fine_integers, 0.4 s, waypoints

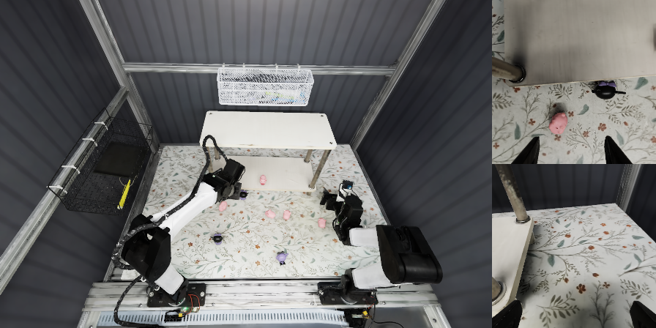R 371 -340 96, 94 -15 -31, -16 -99 0, 94. L 351 128 147, 52 -4 -85, -13 -99 -4, 56. Camera -118 70 885, 64 -1 -77, -1 -100 1
37102,-33973,9597,24666,-2073,17814,9380,35136,12776,14700,30149,-2156,8532,5592

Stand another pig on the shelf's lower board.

37112,-33972,9619,24659,-2072,17824,9380,34526,14224,8288,30744,-6614,4014,5457
